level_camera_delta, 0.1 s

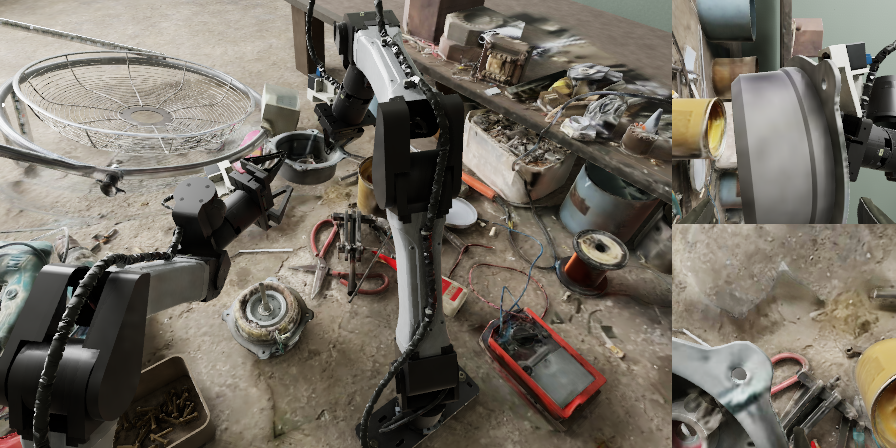R -9 511 653, -32 94 10, 81 21 55, 11. L -91 499 564, 61 -4 79, -4 -100 -2, 77. Camera 702, 0 74 67, 100 0 0

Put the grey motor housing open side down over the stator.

R500500500500500500489 L499500501500500500495
